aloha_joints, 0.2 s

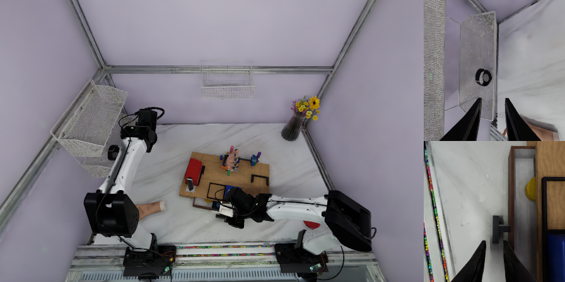R joints 61 85 40 -18 -7 -16, 139 -11 35, 10 45 -89, 98 -21 0, 25. L joints -2 92 90 -57 -36 16, 387 384 255, 44 56 -70, 2 -78 -62, 38. Camera -119 71 883, 63 -2 -77, -2 -100 1
[-0.043, 1.599, 1.569, -1.002, -0.630, 0.276, 0.40, 1.058, 1.489, 0.700, -0.306, -0.124, -0.279, 0.26]

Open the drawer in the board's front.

[-0.035, 1.516, 1.488, -0.965, -0.375, 0.353, 0.39, 1.061, 1.509, 0.684, -0.262, -0.116, -0.272, 0.26]
